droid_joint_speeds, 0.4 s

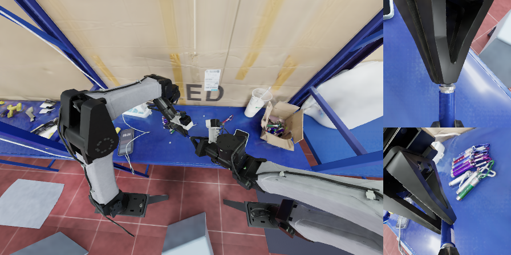R joints 51 86 31 35 0 46, 259 18 123, 58 73 -35, 37 -63 -68, 3. L joints -24 123 103 -84 43 110, 289 61 113, -44 -54 -71, -78 62 2, 12. Camera 56 1 550, 52 6 -85, 6 -100 -3

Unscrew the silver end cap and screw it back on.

[0.00, -0.01, 0.00, -0.02, -0.02, -1.53, 1.00, 0.00, 0.00, 0.00, 0.01, 0.00, 0.00, 1.00]
